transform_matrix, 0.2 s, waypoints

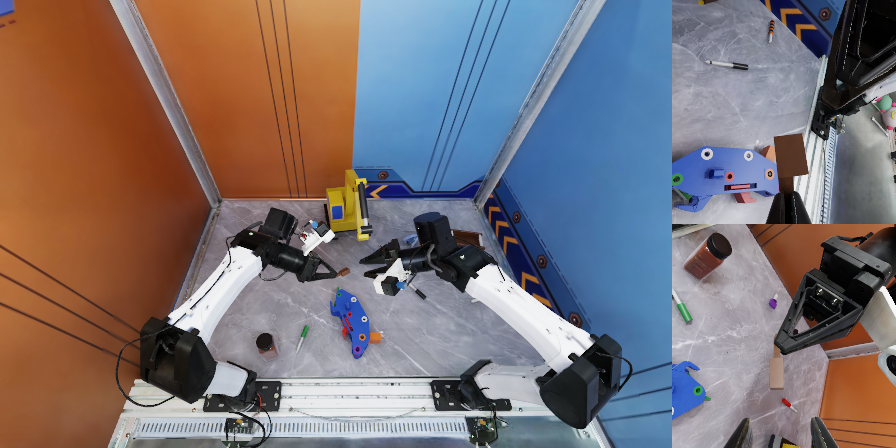R 235 -21 279, 10 90 -42, 52 32 79, 35. L 235 65 251, -7 -87 -49, -75 -28 60, 7. Camera -128 55 874, 65 0 -76, 0 -100 0
right matrix: -0.849 0.520 0.095 0.235 0.296 0.318 0.900 -0.021 0.438 0.793 -0.424 0.279; gripper: 0.035
left matrix: 0.660 -0.748 -0.070 0.235 -0.410 -0.280 -0.868 0.065 0.630 0.602 -0.491 0.251; gripper: 0.007

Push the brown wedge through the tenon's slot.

right matrix: -0.848 0.523 0.083 0.231 0.284 0.318 0.904 -0.019 0.447 0.791 -0.418 0.276
left matrix: 0.659 -0.748 -0.075 0.234 -0.414 -0.278 -0.867 0.065 0.628 0.603 -0.493 0.252; gripper: 0.000
